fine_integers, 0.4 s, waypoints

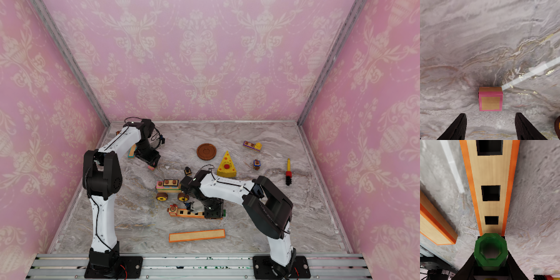R 187 -88 45, -1 -31 -95, 100 -7 1, 29. L 433 245 46, 0 1 -100, -54 -84 0, 56. Camera -114 -57 872, 64 1 -77, 0 -100 -1
18747,-8770,4526,21175,19797,-3290,2862,43299,24549,4558,-30111,8807,51,5635

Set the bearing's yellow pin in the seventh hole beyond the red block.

18747,-8770,3726,21248,19856,-3143,1852,43363,24601,4609,-30100,8900,-55,5714
